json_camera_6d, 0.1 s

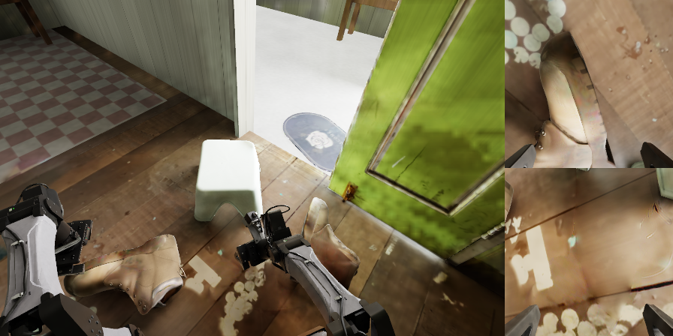R -11 266 773, -51 31 80, 80 -18 58, 91. L -470 238 658, -15 61 78, -21 -79 58, 92. Camera 859, 1 -67 -75
{"right": {"position": [-0.011, 0.266, 0.773], "rotation": [-0.324, -0.933, 0.156, 0.795, -0.179, 0.579], "gripper": 0.091}, "left": {"position": [-0.470, 0.238, 0.658], "rotation": [-0.968, 0.076, -0.241, -0.205, -0.790, 0.577], "gripper": 0.092}}

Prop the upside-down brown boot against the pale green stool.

{"right": {"position": [0.012, 0.217, 0.782], "rotation": [-0.258, -0.954, 0.150, 0.854, -0.152, 0.498], "gripper": 0.092}, "left": {"position": [-0.470, 0.260, 0.671], "rotation": [-0.930, 0.195, -0.312, -0.352, -0.717, 0.602], "gripper": 0.092}}
